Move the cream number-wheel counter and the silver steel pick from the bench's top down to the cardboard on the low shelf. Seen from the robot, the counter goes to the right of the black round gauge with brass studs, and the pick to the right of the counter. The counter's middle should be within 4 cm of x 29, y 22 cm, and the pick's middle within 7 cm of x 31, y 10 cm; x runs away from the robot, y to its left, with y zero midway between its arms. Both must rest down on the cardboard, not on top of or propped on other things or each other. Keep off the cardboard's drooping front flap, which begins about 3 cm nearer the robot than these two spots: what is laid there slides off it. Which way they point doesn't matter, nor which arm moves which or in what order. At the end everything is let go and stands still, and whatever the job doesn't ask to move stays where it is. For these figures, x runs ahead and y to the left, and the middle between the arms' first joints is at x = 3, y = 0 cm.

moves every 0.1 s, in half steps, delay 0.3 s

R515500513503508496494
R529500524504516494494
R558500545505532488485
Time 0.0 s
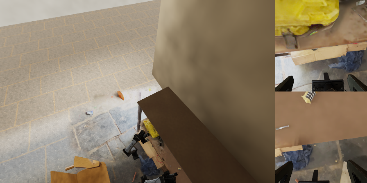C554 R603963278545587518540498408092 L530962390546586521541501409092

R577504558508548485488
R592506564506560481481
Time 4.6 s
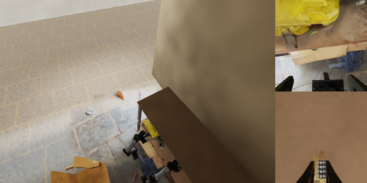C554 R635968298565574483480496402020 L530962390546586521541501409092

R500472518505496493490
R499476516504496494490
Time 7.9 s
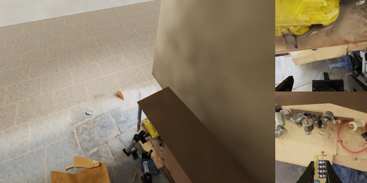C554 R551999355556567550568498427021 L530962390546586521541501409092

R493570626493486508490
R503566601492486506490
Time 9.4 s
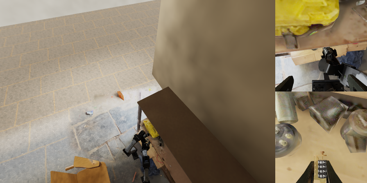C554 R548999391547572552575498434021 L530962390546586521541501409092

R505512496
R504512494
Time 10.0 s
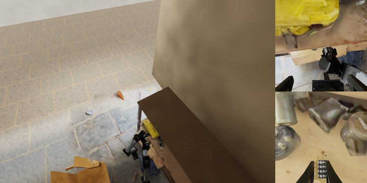C554 R549999392546572552576499435021 L530962390546586521541501409092

R502510495
R502510495
R502510495
R502510495
R501506497497500499521
R500502500497500499521
R498486501497500499521
R493468504500498500508
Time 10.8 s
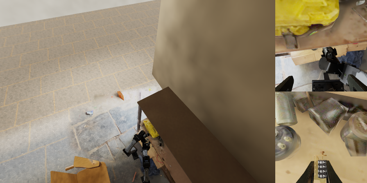C554 R549999391546572552576499435024 L530962390546586521541501409092

R473444486503498501510
R456420470503498501506
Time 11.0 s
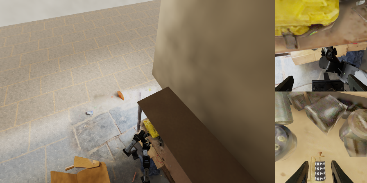C554 R550999391547572551575497434042 L530962390546586521541501409092

R449400460505498502508
R441384466514498502505
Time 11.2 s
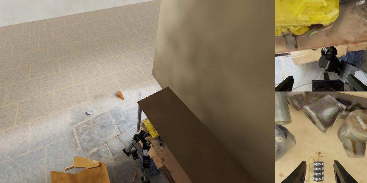C554 R551999391547573550575496434049 L530962390546586521541501409092

R454394487518500500500
R471418496518502500500
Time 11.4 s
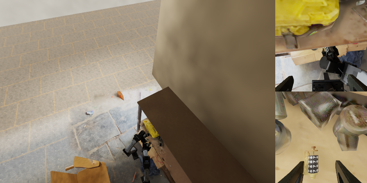C554 R550999386547575546575493434055 L530962390546586521541501409092

R486442498515504499500
R488450497513502498500
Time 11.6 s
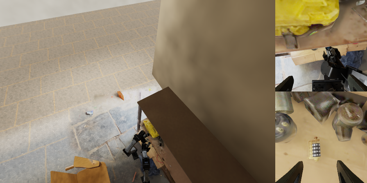C554 R546999384546576546576493436058 L530962390546586521541501409092

R487446500513502498500
R487446502513502498500
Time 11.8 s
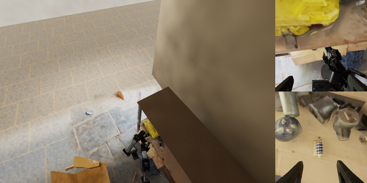C554 R545999384546575548576494436058 L530962390546586521541501409092

R488448503513502498500
R493460504509502500500
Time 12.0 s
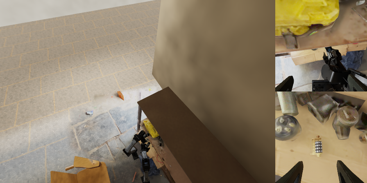C554 R545999383546575547576494435058 L530962390546586521541501409092

R498480501
hold
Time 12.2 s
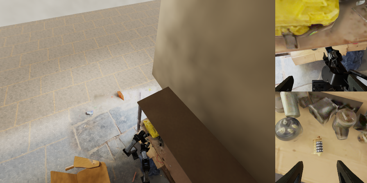C554 R544999383546574549576496435058 L530962390546586521541501409092

hold
hold
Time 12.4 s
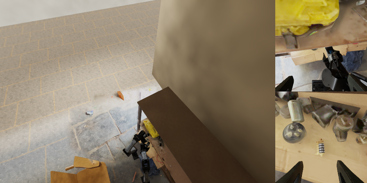C554 R543999384547572551575497434058 L530962390546586521541501409092

hold
R505500482
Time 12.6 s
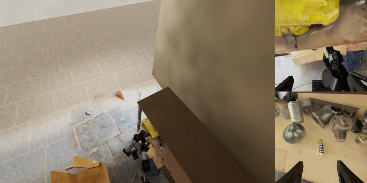C554 R544999384547572551575498434058 L530962390546586521541501409092

R510500466498500501500
R517494449497502504500
R524486448
R528484439501504506500
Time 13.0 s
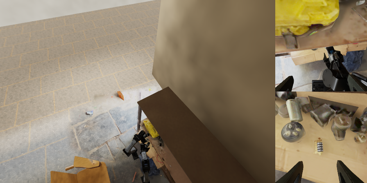C554 R544999381547573550575496434058 L530962390546586521541501409092

R534490428499504507500
R542492413495506509500 L514496487502514495495
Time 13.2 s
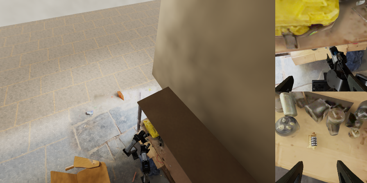C554 R544999376547574548575495434058 L530962390546586521541501409092

R543494401496506511500 L525490474504528489495
R547492386495506512500 L550484456506548479487
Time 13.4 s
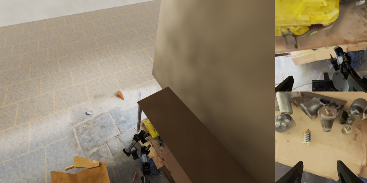C554 R546999370547574548575495434058 L530962390546586521541501409092

R549494373493506512500 L566478439506564471489
R550494366493506512495 L582478427502572468484
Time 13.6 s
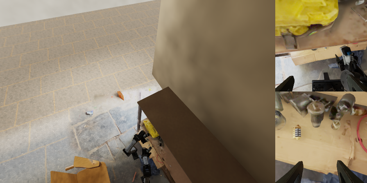C554 R549999362547576546573496432058 L530962389547586520539501408089

R549496367490504512495 L592480419500578469489
R546498366490502512500 L607488419495580471482
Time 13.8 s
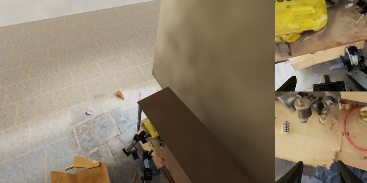C554 R554999352547577543571497429058 L534961387553583516528501404080

R544500367490500512500 L619496420492580475486
R542500368491498513500 L634508423490576480481
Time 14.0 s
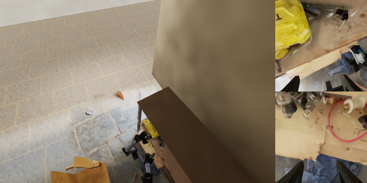C554 R558999339546579540568497427055 L541959382562578507510501400070

R541500371491494513500 L639516425488572484487
R534500383491492513500 L629518435489562487485
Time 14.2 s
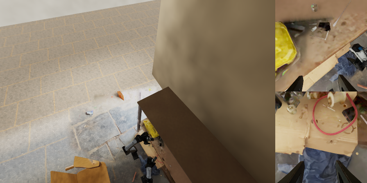C554 R563999327546581536565497424054 L550957376568573494489502401057

R529500395493488512500 L615506444492554488490
R516502423495482512500 L593486457497540484491
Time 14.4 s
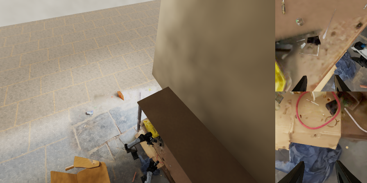C554 R568999314545583532561498421054 L562960371568570479470500405045

R509504446495480509500 L575478466498532483495
R497506481497476508500 L542472477499520485500
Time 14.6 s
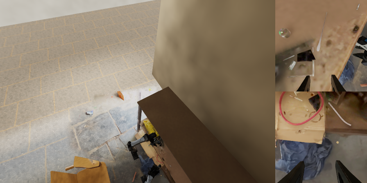C554 R572999302544585529557498418054 L573965367563570466456496410035

R491510500499478507500 L523470484497514486500
R489508510501482506500 L513470489498510487500
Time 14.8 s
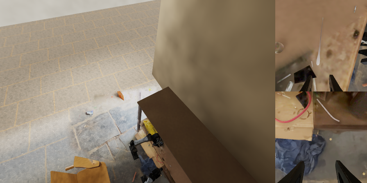C554 R575999294544586527556498417054 L580967364560569460448496415029

R490508507501488506500 L511470490498508487500
R493508504501492506500 L512472492499506489500
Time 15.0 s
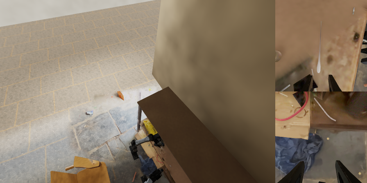C554 R576999292543586528558497419054 L583967363559569457444496417028

R493508504501494506500 L510474493499506489500
R495508503501496506500 L508478494500506491500
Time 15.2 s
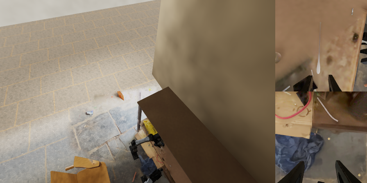C554 R575999292542586529561497421054 L583966363559568456443496418028

R495508503 L505488496500504496500
R497506499 L503494496
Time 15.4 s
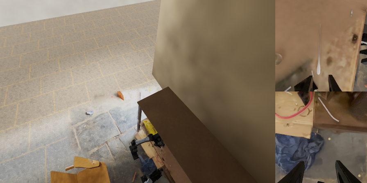C554 R575999292541586530562498422054 L583965363560567456443497418028

hold
hold
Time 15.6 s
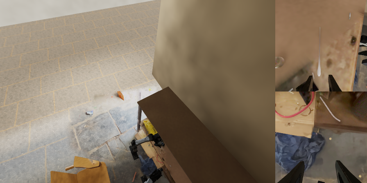C554 R575999293539587531563499422054 L584963362561565455442499419028

hold
hold
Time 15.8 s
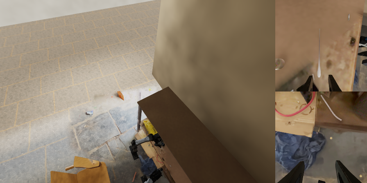C554 R575999293538587531563500423054 L584963362561565455441499419028

L519510489
L539518474
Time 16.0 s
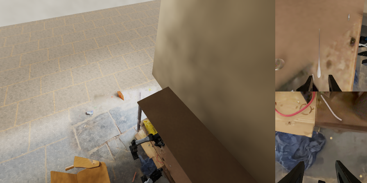C554 R575999293538587531563500423054 L584963362561565454441499419028

L563530460
L576542456499492507500
L567550465498490510500
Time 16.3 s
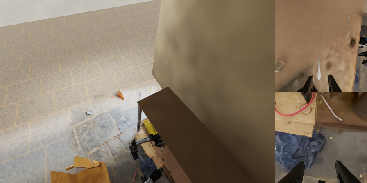C554 R575999293538587531563500423054 L586963360561564454439500421028

L554550478498488510500
L531546496499488507500
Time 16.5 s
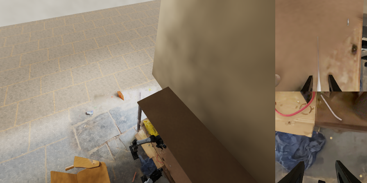C554 R575999293538587531563500423054 L592965355561563452437502422028

L516548501500488509500
L503554505499490512500
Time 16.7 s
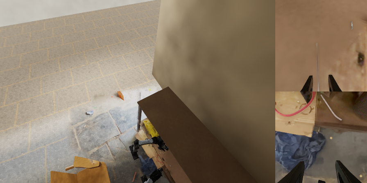C554 R575999293538587531563500423054 L598968351560563451436501423028

L498558505500492513500
L495548507501492511500
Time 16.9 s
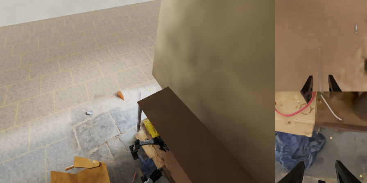C554 R575999293538587531563500423054 L601969350562562452437502422028

L495540507501492511500
L495534507501492511493
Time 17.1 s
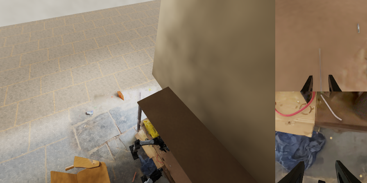C554 R575999293538587531563500423054 L602971350562562452438501422028

L495530507501492511493
L495530507500494509488
